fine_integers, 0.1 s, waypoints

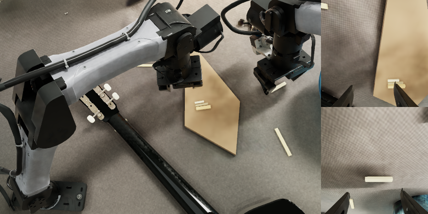R 302 -182 36, -20 -11 -97, 51 -86 -1, 72. L 283 63 67, -1 1 -100, 13 -99 -1, 56. Camera 8 -6 706, 32 17 -93, 7 -98 -16
30169,-18181,3637,29595,8169,-3392,7206,28261,6339,6709,-31234,-2006,183,5563

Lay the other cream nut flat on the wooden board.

30272,-18310,3241,29553,8079,-3196,7238,30823,9252,8010,-31638,-1704,-169,5630
